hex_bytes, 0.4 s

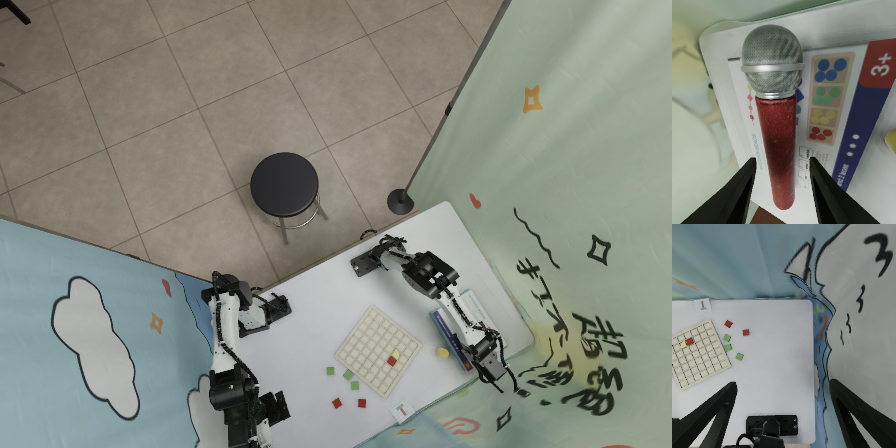R -171 1050 -250, 22 87 -45, -89 -1 -45, 94. L 446 1278 -38, 36 92 18, -82 40 -41, 55. Camera 1358, 0 97 25, 100 0 0

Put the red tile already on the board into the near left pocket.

800800800800800800000804A2E6207318CBA32838
